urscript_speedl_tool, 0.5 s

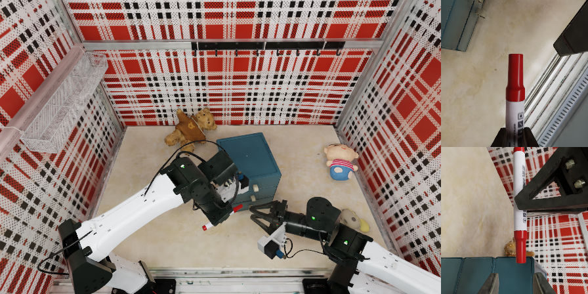R 95 642 286, -91 24 35, -13 -94 31, 30. L 5 640 280, 34 94 2, 55 -18 -82, 14. Camera 881, 0 77 64, 100 1 0

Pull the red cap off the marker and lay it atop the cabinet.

speedl(in_tool([0.005, -0.002, 0.045, 0.02, 0.01, -0.01]), a=5) # right
rq_move(171) # right
speedl(in_tool([0.000, 0.000, 0.000, 0.00, 0.00, 0.00]), a=5) # left
rq_move(255) # left
